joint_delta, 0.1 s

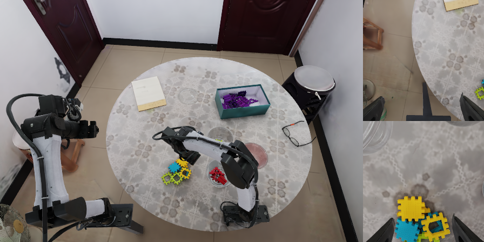R joints 50 111 84 -66 15 91, 259 -64 84, 18 -17 -97, -66 -75 2, 70. L joints 13 77 99 -85 7 10, 271 356 319, 47 -1 -88, 3 -100 3, 92. Camera -136 -34 980, 56 0 -83, -2 -100 -2

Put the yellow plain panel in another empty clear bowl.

R511529527507509516499
